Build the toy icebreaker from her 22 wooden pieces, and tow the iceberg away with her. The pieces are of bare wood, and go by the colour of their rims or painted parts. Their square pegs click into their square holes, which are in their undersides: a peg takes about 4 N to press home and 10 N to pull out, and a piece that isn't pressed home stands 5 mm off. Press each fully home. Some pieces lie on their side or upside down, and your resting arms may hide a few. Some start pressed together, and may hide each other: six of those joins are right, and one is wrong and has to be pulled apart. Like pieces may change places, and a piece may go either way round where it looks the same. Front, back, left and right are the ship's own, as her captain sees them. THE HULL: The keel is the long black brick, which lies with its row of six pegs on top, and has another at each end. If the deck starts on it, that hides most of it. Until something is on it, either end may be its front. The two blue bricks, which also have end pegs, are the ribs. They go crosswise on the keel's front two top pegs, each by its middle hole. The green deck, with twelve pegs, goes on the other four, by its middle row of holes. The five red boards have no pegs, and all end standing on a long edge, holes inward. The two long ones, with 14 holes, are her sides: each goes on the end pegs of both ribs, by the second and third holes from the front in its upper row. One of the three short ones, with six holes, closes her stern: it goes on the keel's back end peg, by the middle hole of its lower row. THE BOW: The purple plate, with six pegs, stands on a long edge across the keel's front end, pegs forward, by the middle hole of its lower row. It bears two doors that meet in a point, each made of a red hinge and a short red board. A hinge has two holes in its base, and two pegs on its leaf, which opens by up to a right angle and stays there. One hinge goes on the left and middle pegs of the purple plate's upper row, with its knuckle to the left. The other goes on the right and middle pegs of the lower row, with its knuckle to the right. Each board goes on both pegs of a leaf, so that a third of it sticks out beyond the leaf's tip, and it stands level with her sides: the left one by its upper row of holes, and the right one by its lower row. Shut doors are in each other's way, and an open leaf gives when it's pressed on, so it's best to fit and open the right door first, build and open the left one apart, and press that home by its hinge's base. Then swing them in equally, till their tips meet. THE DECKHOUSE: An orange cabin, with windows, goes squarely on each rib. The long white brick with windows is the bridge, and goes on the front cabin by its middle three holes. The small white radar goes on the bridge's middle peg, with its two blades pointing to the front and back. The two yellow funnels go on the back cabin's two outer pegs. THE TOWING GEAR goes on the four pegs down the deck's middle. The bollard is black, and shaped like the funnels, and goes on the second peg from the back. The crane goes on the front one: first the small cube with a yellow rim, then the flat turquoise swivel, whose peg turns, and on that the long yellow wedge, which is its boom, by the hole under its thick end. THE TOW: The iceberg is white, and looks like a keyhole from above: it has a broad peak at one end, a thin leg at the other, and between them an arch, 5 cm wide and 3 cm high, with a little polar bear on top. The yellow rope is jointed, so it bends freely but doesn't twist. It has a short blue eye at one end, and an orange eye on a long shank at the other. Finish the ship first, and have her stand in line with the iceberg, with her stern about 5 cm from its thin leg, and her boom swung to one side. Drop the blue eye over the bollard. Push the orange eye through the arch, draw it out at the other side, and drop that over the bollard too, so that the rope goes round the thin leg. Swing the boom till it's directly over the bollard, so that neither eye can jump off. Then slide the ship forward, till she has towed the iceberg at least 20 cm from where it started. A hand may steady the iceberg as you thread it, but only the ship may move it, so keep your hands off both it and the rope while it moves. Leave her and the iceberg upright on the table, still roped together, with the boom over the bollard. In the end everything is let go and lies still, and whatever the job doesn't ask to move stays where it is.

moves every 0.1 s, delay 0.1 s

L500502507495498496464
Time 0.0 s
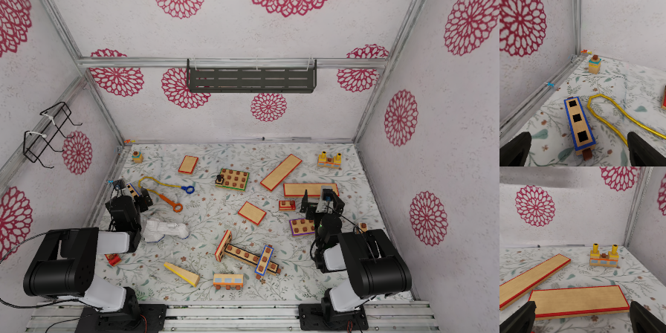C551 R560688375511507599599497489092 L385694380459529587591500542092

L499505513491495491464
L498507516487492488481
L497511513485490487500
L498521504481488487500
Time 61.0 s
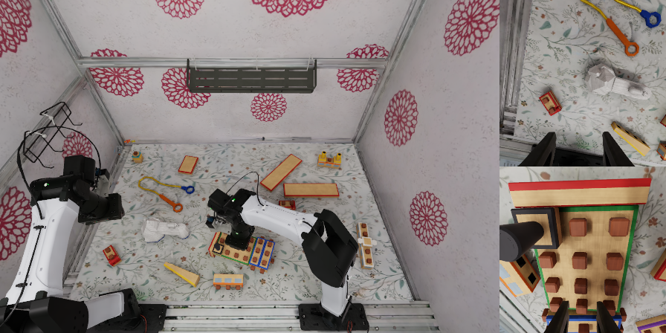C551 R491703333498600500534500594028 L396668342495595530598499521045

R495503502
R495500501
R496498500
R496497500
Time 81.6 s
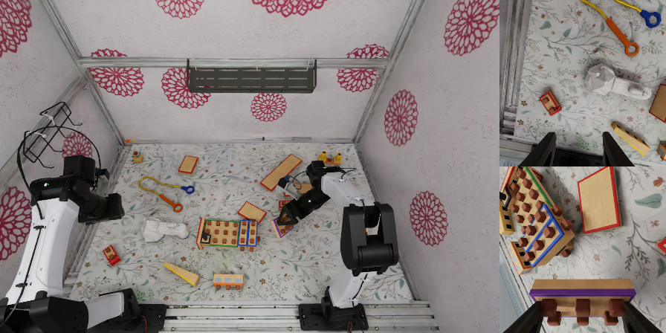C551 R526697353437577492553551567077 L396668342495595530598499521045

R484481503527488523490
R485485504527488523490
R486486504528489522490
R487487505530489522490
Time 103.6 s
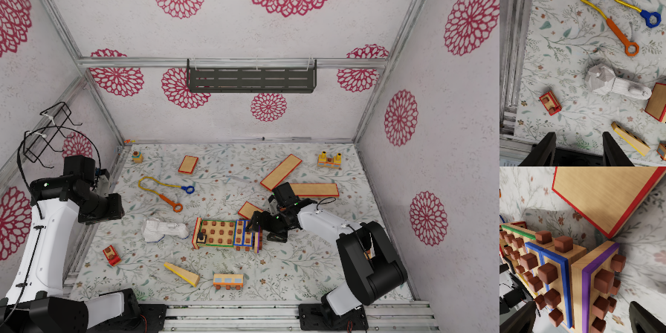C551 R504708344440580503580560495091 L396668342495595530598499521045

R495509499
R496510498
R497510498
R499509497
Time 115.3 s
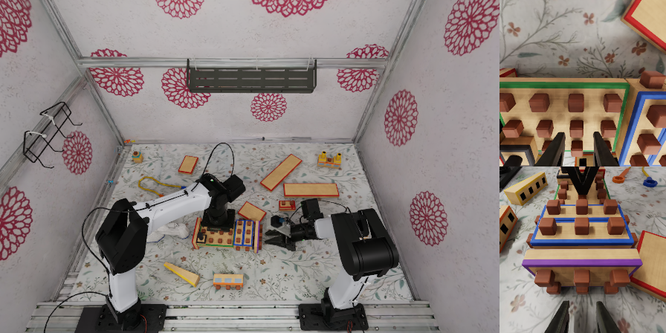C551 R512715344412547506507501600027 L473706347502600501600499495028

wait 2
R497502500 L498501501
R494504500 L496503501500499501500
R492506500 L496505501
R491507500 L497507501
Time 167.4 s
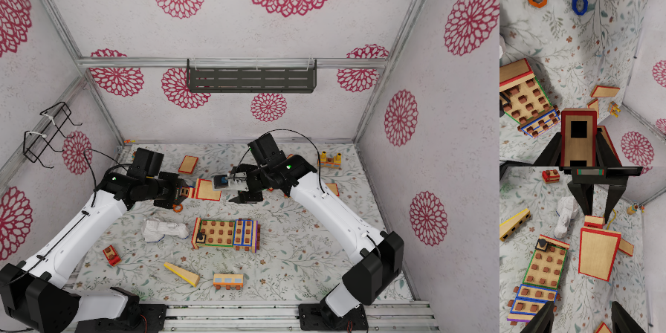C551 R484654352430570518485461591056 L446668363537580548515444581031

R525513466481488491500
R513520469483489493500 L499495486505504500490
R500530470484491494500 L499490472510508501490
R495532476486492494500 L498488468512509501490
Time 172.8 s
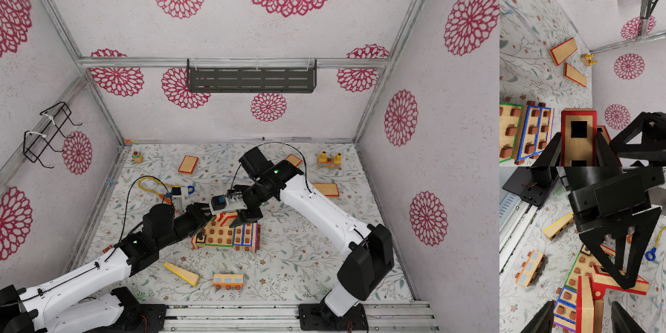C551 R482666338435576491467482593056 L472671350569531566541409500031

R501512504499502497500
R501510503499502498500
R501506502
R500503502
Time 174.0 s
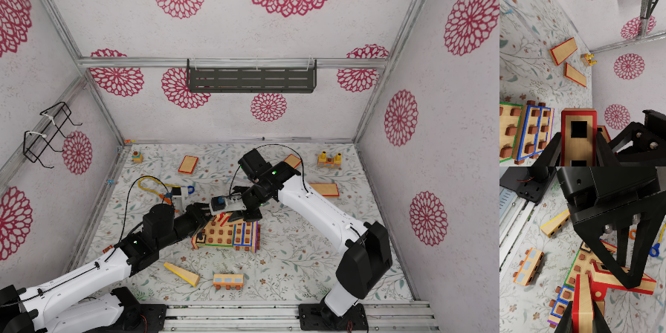C551 R482669339437577492468484593015 L472671349569531566541409500031

R501500500500500500485
R500499499500500500485
R500499499
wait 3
L500500500500500501516
L500500500500500500516
L500500500500500501514
hold
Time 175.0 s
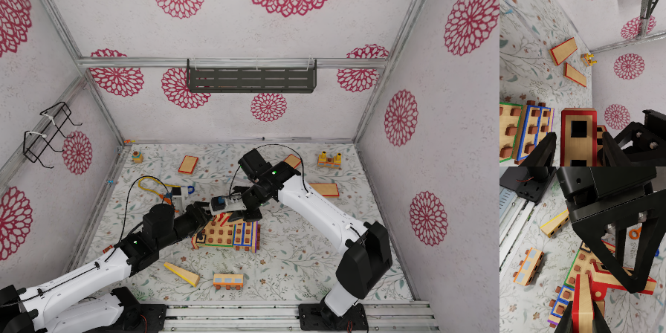C551 R482669339437577492468484593015 L472671349569531566541409500045

hold
hold
hold
hold
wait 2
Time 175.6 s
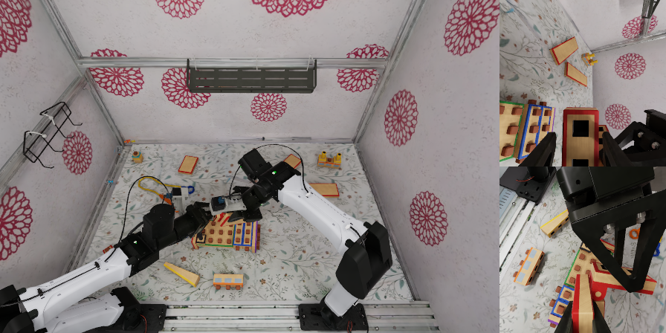C551 R482669339437577492468484593015 L472671349568532565542409501045

L494495496
L487492491
L483490486
L482494483500500500500
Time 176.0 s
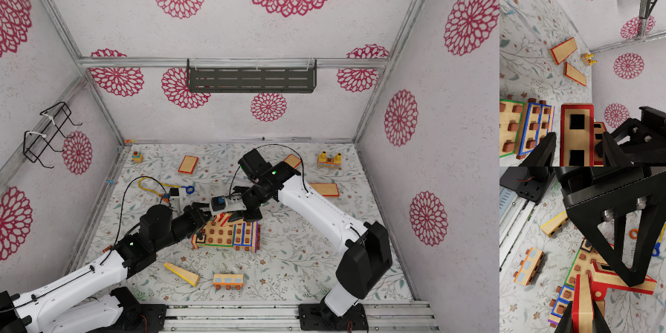C551 R482669339437577492468484593015 L470668347569530566541409499045

L479494482
L477491481496500503500
L481493484495500503500
R513507498500502497490 L483489483496501503500
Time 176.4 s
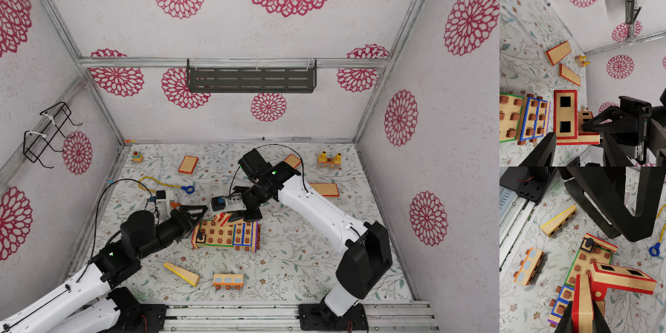C551 R482669339437577492468484593015 L464661342569527567539408498045

R527514496500505493490 L484489482496501503500
R537519493500507490490 L482491480495501504500
R542517493501508490490 L487496486496501503500
R542517492502508489490 L493502492496501503500
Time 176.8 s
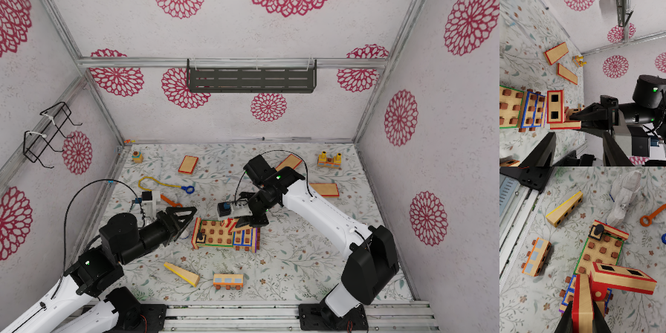C551 R491675336443582493472489595015 L458653335568527568539408497045

R542519490501507489490 L498509497496501503500
R529514494501505492490 L500508499497501502500
R529515493501504491490 L500504500
R531517491501504490490 L501502500
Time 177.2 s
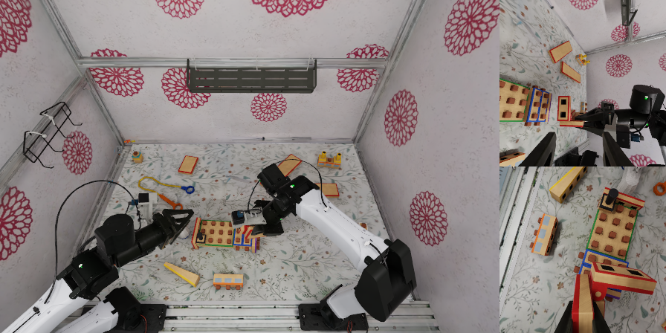C551 R501680333450587496477492597015 L457655335568530567541409500045

R537521488501505489490
R529515491501504492490
R529515490501504491490
R530517489500504491490
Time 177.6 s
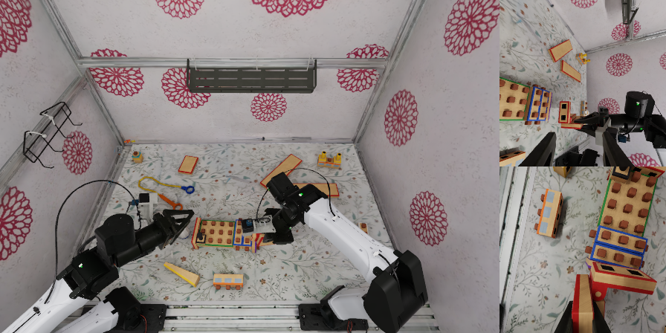C551 R510685329457590498482494598015 L457655334568531566541409500045

R537522485499505489490
R529516489500503491490
R524522494500503490490
R521530498500503489490
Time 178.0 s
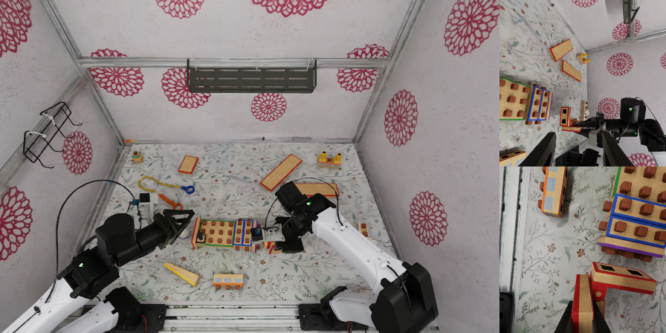C551 R518691326464593498486497599015 L457655335568531566541409500045

R520533500499503489490
R506528510501502492490
R493521520502501496490
R488517520
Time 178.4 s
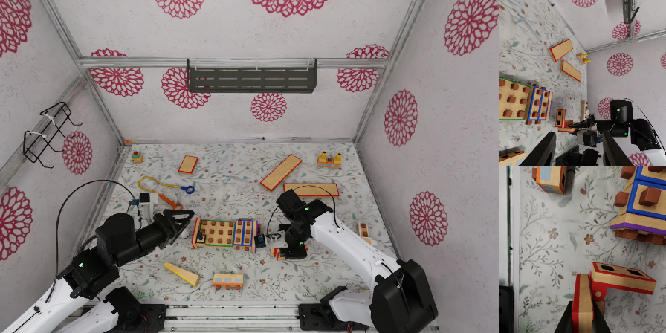C551 R523699325473596496488500599015 L457655335568531566541409500045

R489516516
R489513512
R492510508
R494512505
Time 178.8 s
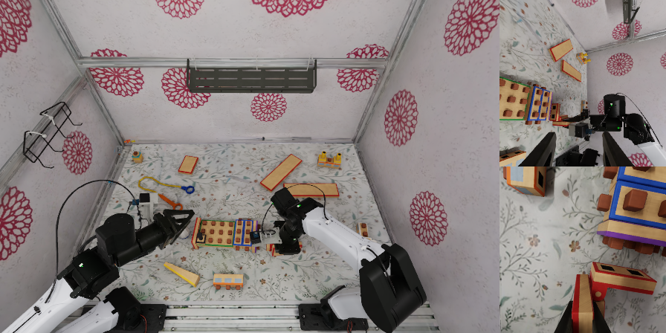C551 R519704330473596498489499599015 L457655335568531566541409500045

R495513502
R496514501
R496514501
R496513502
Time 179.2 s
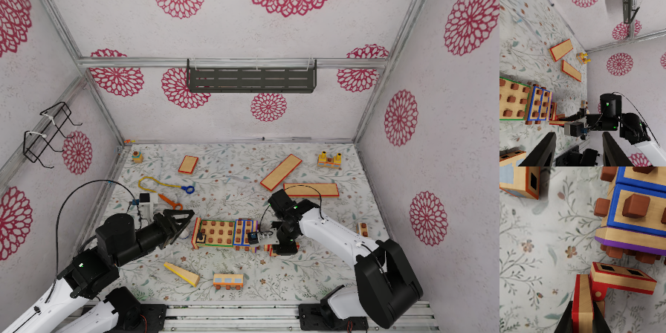C551 R518707330473596498489499599015 L457655335568531566541409500045

R496513502
R496513501
R498510501
R499507501
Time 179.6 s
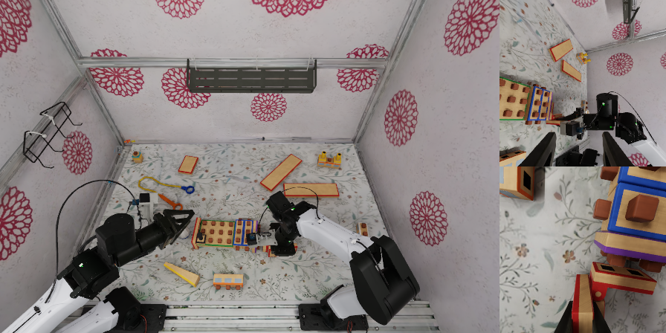C551 R517709330473596498489499599015 L457655335568531566541409500045

R499505501
R500505500
R500505499
R501505499
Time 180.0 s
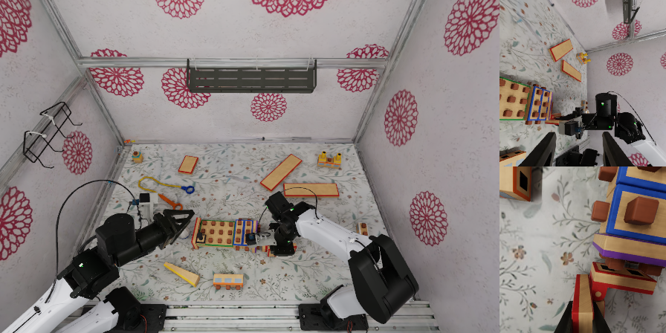C551 R516710330473596499489498599015 L457655335568531566541409500045

R501503499
hold
hold
hold
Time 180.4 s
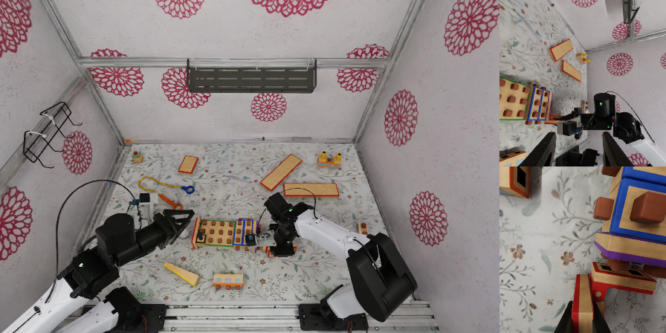C551 R517711330474597499489499599015 L457655335568531566541409500045

hold
R497501500
R494501500
R493501500
R495500501
R497498502
R498498502
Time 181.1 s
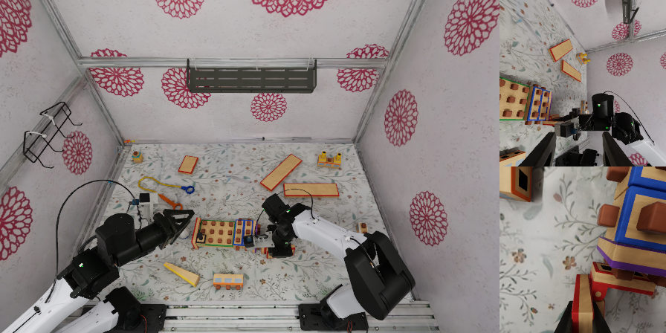C551 R515711330475597498489499599015 L457655335568531566541409500045

R498498502
R498498502
R498498502
R498498502
R498498502
R498498502
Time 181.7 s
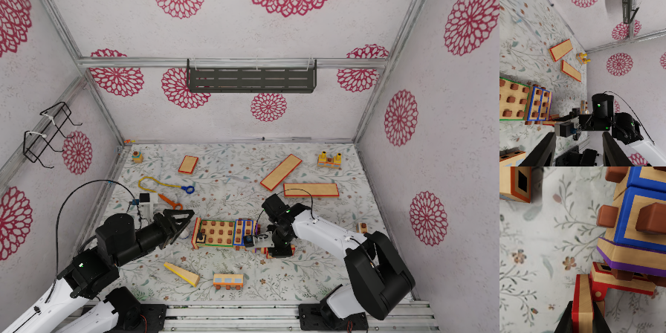C551 R515711330475597498489499599015 L457655335568531566541409500045

R499498502
R499498502
R499499502
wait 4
R501500501
hold
R500500501
R498500500500499500490
R497500500
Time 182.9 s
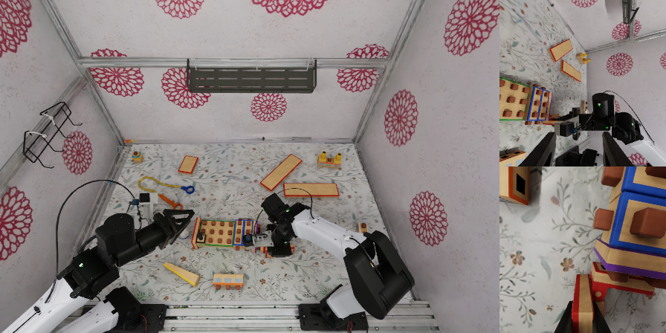C551 R515711330474597498489499599015 L457655335568531566541409500045

R496500499
R494499499
R493499500500499501490
R491498501500499502490
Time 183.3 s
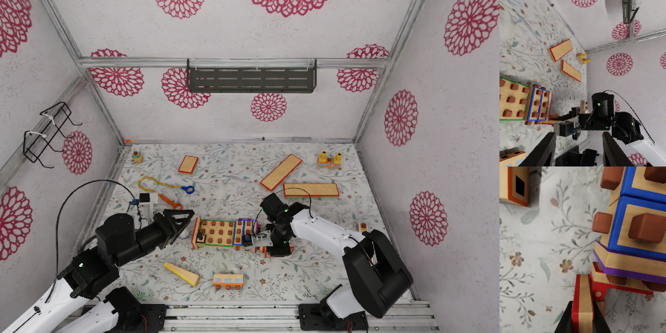C551 R514711330475597498488499599015 L457655335568531566541409500045

R489497501501499503490
R490497500501499504490
R490497500500499504490
R491497500500500504490
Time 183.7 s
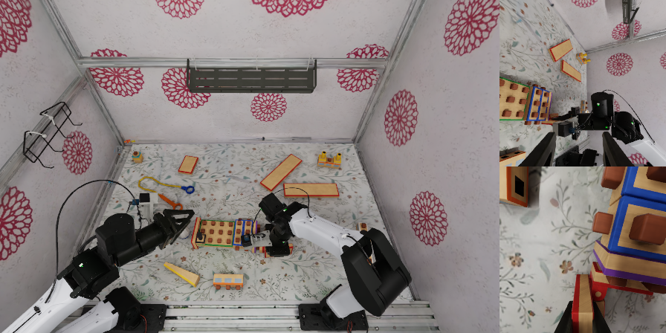C551 R514711330476597498488499599015 L457655335568531566541409500045

R491497500500500504490
R491497500500500504490
R491497500500499504490
R491497500501499504490
R492497500501499503490
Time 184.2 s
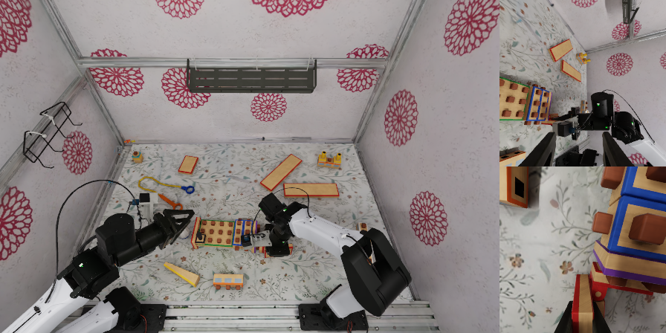C551 R513711330476597498488499599015 L457655335568531566541409500045

R493498501500499503490
R496498501
R497498501
hold
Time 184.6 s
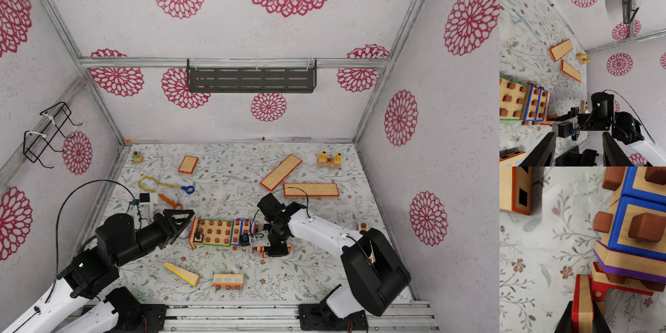C551 R512711330473596498488499599015 L457655335568531566541409500045

hold
hold
hold
hold
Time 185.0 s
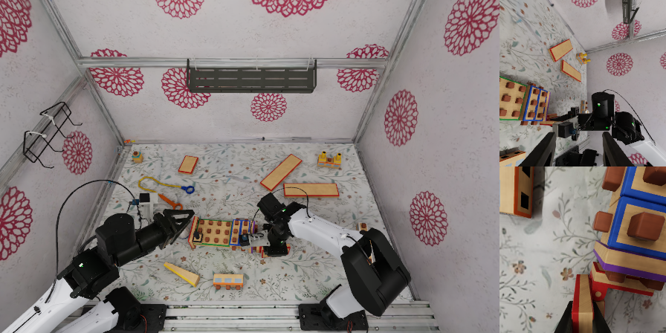C551 R511711330472596497488499599015 L457655335568531566541409500045

hold
R504501501
R506501501500501499490
R505501499
R502502496500500498490
R502502496
R504502497
R503502497
R504502497
R504502497
R503502497
R504502497
R503502497
R504502498
R504502498
R504502498
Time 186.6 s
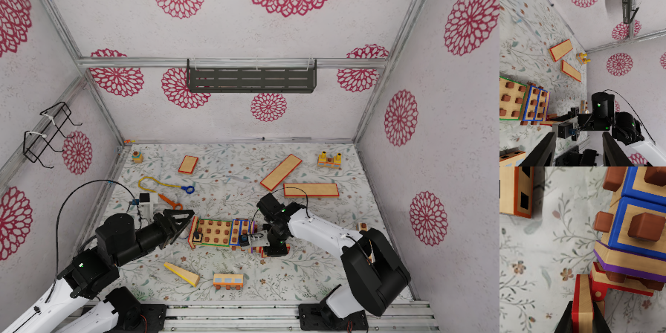C551 R511711330473596498487499599015 L457655335568531566541409500045

R504501498
R504501498
R503501498
R503501498
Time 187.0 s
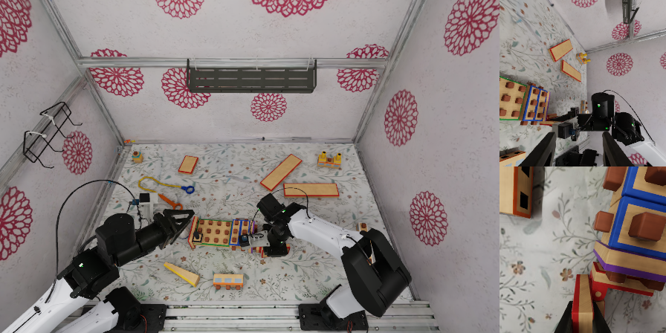C551 R511711330473596498488498599015 L457655335568531566541409500045

R503500501
R504500503501501500490
R503500501500501500490
R501501499500500499490
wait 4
R503500501
R505500501500501500490
R503500500
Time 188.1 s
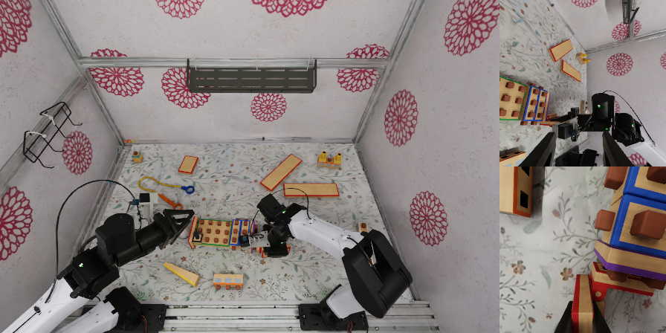C551 R511711330473596499488498599015 L457655335568531566541409500045

R501501498499500499490
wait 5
R500500499
hold
hold
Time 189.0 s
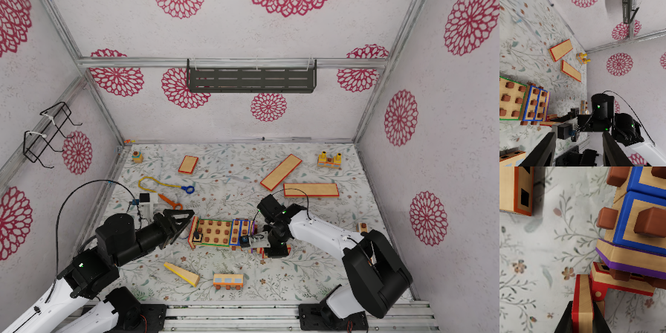C551 R512711329473596498488498599015 L457655335568531566541409500045

hold
hold
R498500501
R497500502
R496500502
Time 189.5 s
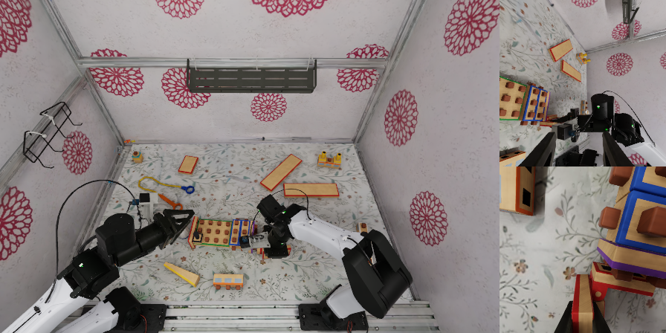C551 R512711329474596498488499599015 L457655335568531566541409500045

R496500502
R494499502
R493498502
R491498503501500502490
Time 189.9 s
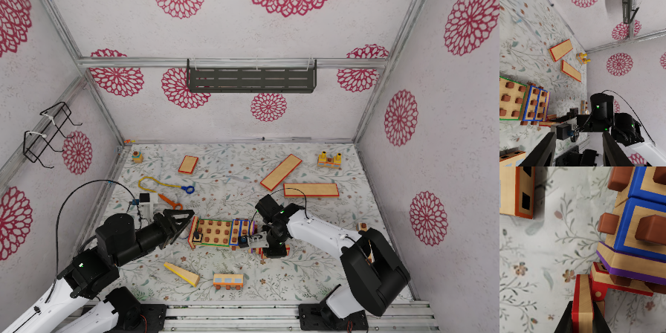C551 R511711329474597498488499599015 L457655335568531566541409500045

R489497504501500503490
R490497503501499504490
R491497503501499504490
R493497503501499504490
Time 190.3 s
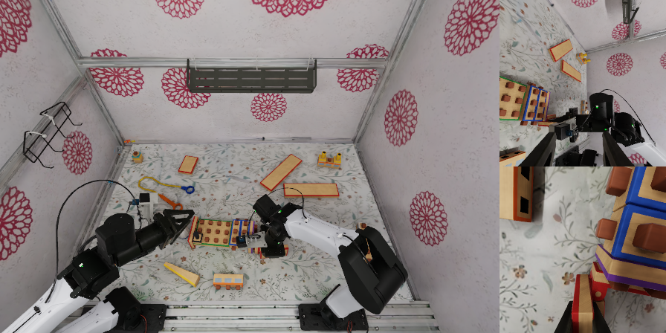C551 R510711329475597498488499599015 L457655335568531566541409500045

R493497503501499504490
R493497503501499504490
R493497503501499504490
R493497503501499503490
R494497502501500503490
R495497502501500503490
R495498502
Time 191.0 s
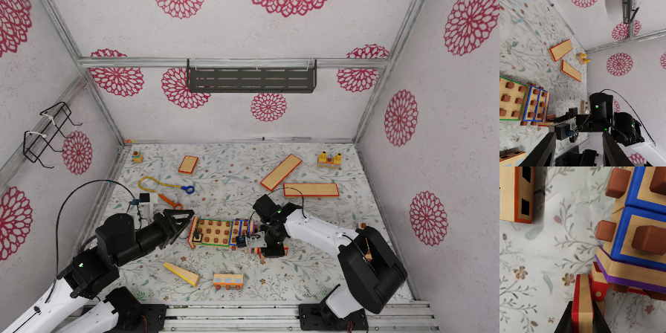C551 R509711329474597497488500599015 L457655335568531566541409500045

R496498502
R496498502
R497498502
R498498502
R498498502
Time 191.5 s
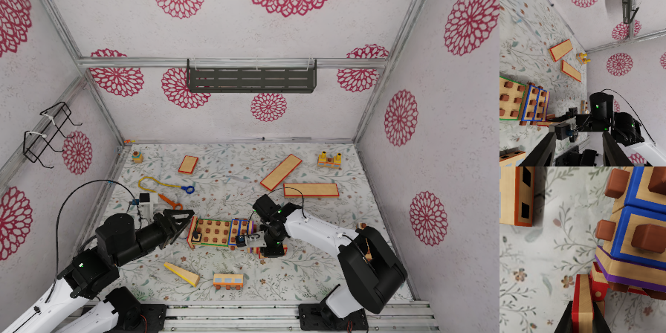C551 R508711330473596497488499599015 L457655335568531566541409500045

R499499501
hold
hold
hold
R500499500501500500521
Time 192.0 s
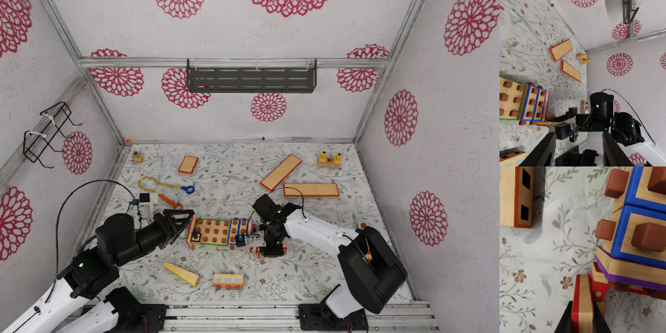C551 R508711330472596498488499599015 L457655335568531566541409500045

R500499500501500500521
R501499500500500500518
R506502497498500497500
R509505495497500496500
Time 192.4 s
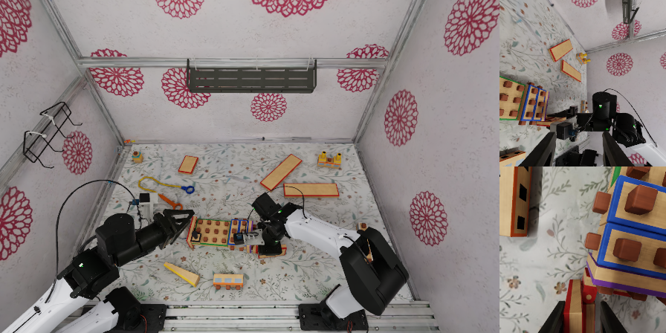C551 R506709332468595501487495599035 L457655335568531566541409500045

R509505495497500495500
R509505495497500496500
R507505496498501496500
R506504498499501497500
